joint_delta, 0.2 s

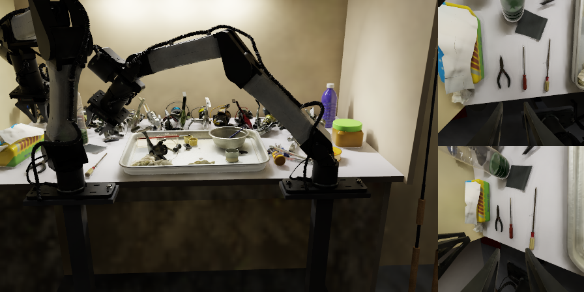R joints 75 137 123 -35 10 83, 185 285 128, 33 58 -75, -7 -77 -63, 39. L joints 40 71 59 -70 10 47, 189 432 152, 23 -3 -97, -13 -99 0, 34. Camera -938 -5 470, 94 -4 -34, -5 -100 0

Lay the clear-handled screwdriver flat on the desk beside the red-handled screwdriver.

R499506503497497498501 L500500500500500500501
